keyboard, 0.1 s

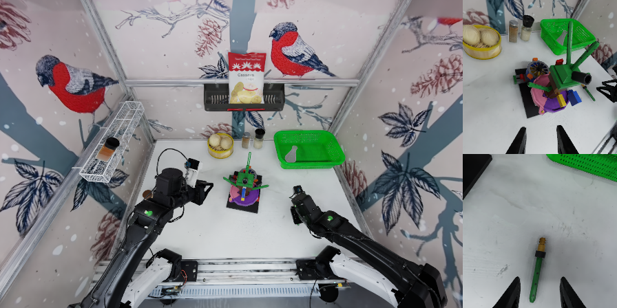R 309 795 356, 9 76 65, 96 -23 15, 40. L -88 610 364, 57 51 64, 82 -30 -49, 29. Camera 901, 0 76 65, 100 -1 0

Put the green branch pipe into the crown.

R> d2 f5 w1 k3 e2 j2 x1 L> x1
